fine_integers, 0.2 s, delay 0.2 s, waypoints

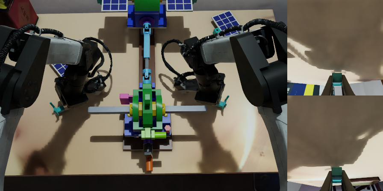R 366 -228 29, -12 -34 -93, 93 -37 2, 15. L 357 241 30, -18 39 -90, -87 -49 -3, 15. Camera 12 -7 856, 41 0 -91, -1 -100 -1
36581,-22756,2913,23943,16142,-4333,1511,35724,24102,2988,-24626,14225,5278,1516

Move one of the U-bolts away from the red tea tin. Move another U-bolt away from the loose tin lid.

36260,-22925,1647,23940,16233,-4562,0,34841,24310,1688,-24645,14273,5765,0
